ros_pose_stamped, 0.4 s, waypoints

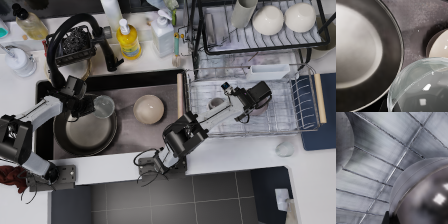R 181 -571 293, 12 -24 -96, 47 -84 26, 2. L 266 54 203, 5 -30 -95, 17 -94 31, 6. Camera -105 -261 1447, 26 -1 -97, -9 -100 -2
right_pose: {position: {x: 0.1808, y: -0.5714, z: 0.2934}, orientation: {x: 0.959, y: 0.250, z: 0.027, w: 0.130}}
right_gripper: {position: 0.0021}
left_pose: {position: {x: 0.2656, y: 0.0543, z: 0.2027}, orientation: {x: 0.984, y: 0.087, z: 0.012, w: 0.155}}
left_gripper: {position: 0.0058}

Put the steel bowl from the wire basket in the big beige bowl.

right_pose: {position: {x: 0.1814, y: -0.5690, z: 0.3135}, orientation: {x: 0.959, y: 0.254, z: 0.029, w: 0.125}}
right_gripper: {position: 0.0000}
left_pose: {position: {x: 0.2480, y: 0.0593, z: 0.2025}, orientation: {x: 0.984, y: 0.085, z: 0.010, w: 0.156}}
left_gripper: {position: 0.0000}
